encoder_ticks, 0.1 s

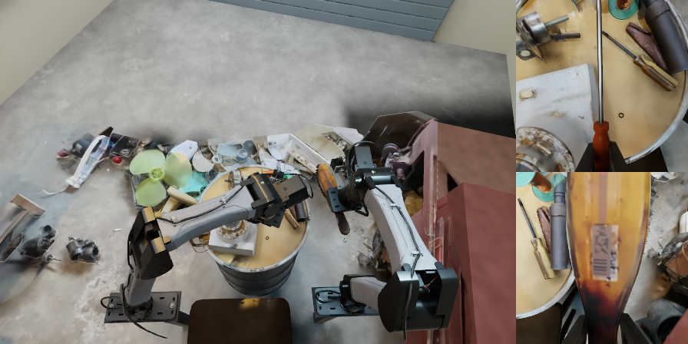R joints 1 72 60 -64 -5 -8, 247 -274 139, 23 11 -97, 18 -98 -7, 31. L joints -64 117 110 -76 -15 -42, 223 -59 141, 30 2 -95, -35 -93 -13, 13. Camera -110 -46 925, 52 0 -86, -2 -100 -2
2062,2864,2732,1316,1988,1960,31,1314,3380,3297,1189,1873,1567,13

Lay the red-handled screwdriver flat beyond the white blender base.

2062,2864,2732,1316,1988,1960,0,1376,3270,3227,1200,1914,1656,0
